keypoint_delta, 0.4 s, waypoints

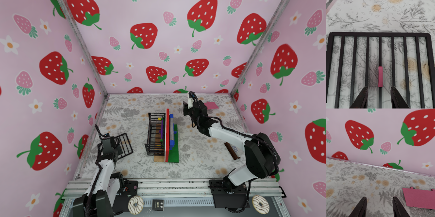R 154 632 559, -21 24 95, 97 -3 23, 35. L -316 834 329, -27 80 53, 89 1 45, 31. Camera 878, 0 78 62, 100 0 0

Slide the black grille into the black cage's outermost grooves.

R500500500500500500500500500 L500497503493496503502497506
